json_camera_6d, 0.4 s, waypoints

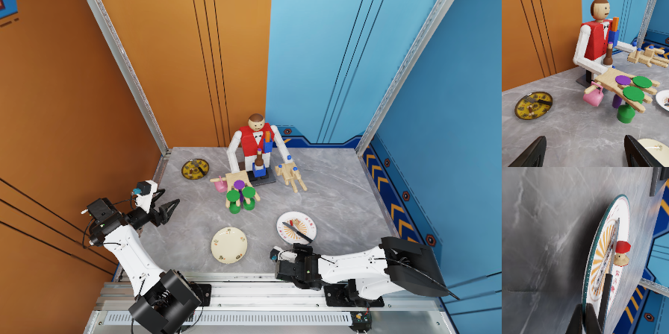R 191 318 825, 7 -19 98, 6 -98 -19, 5. L -279 102 702, 55 -46 70, 82 44 -37, 71. Camera 885, -1 -64 -77
{"right": {"position": [0.191, 0.318, 0.825], "rotation": [-0.996, -0.070, 0.058, 0.057, -0.980, -0.190], "gripper": 0.005}, "left": {"position": [-0.279, 0.102, 0.702], "rotation": [0.138, -0.776, -0.616, 0.821, 0.437, -0.367], "gripper": 0.071}}

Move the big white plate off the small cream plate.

{"right": {"position": [0.291, 0.253, 0.862], "rotation": [-0.898, -0.342, 0.276, 0.240, -0.908, -0.343], "gripper": 0.000}, "left": {"position": [-0.279, 0.102, 0.702], "rotation": [0.137, -0.776, -0.615, 0.821, 0.436, -0.368], "gripper": 0.071}}
